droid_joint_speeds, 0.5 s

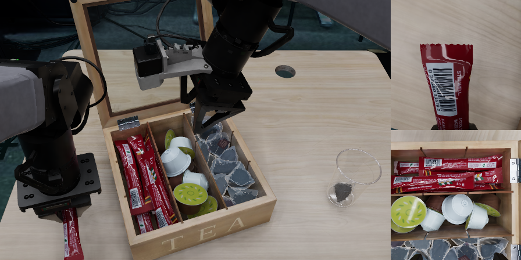R joints 32 113 111 -78 -21 -73, 312 42 176, -8 39 -92, 96 28 4, 59. L joints -5 80 51 -62 -4 -25, 211 231 62, -3 9 -100, 34 -94 -10, 22. Camera -54 49 552, 66 -2 -75, -1 -100 1

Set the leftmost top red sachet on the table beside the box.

[0.11, 0.20, 0.04, 0.12, 0.04, -0.02, 0.35, 0.01, 0.01, 0.00, 0.00, 0.01, -0.01, 0.80]
